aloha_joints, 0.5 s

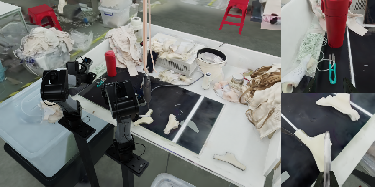R joints 54 79 41 -56 41 101, 196 -87 80, 49 -43 -75, -70 -71 -5, 10. L joints 38 60 16 15 24 15, 283 307 117, 88 18 -44, 18 -98 -4, 41. Camera -423 -553 944, 60 43 -68, 58 -82 0
[0.669, 1.055, 0.287, 0.264, 0.419, 0.270, 0.45, 0.944, 1.381, 0.709, -0.985, 0.712, 1.767, 0.11]

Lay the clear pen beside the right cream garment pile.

[0.669, 1.055, 0.287, 0.264, 0.419, 0.270, 0.45, 0.151, 1.140, 0.542, -0.547, 0.638, 0.973, 0.06]
